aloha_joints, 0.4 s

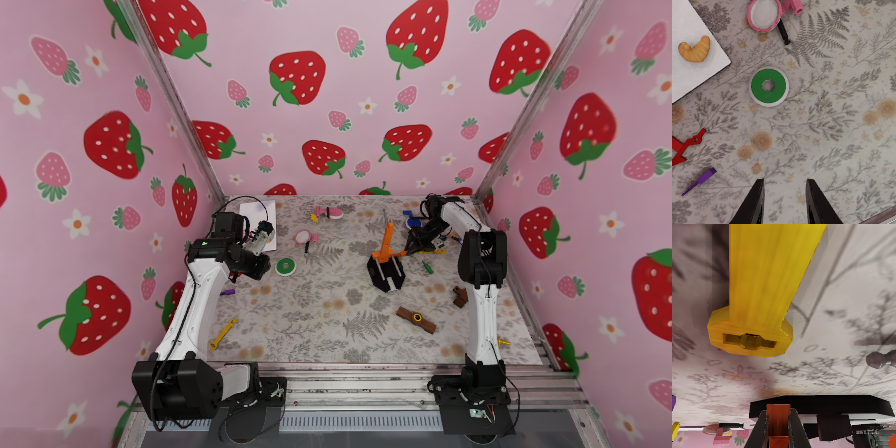R joints 3 139 118 -75 -29 77, 441 -207 33, -12 49 -86, -97 -23 0, 13. L joints 2 73 71 -64 14 25, 287 275 203, 40 -22 -89, -45 -89 2, 29. Camera -118 62 886, 63 0 -78, -1 -100 -1
[0.032, 1.280, 1.243, -1.122, 0.238, 0.442, 0.31, 0.047, 2.433, 2.057, -1.306, -0.515, 1.344, 0.14]

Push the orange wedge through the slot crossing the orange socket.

[0.032, 1.280, 1.243, -1.122, 0.238, 0.442, 0.31, 0.054, 2.428, 2.051, -1.298, -0.518, 1.353, 0.00]
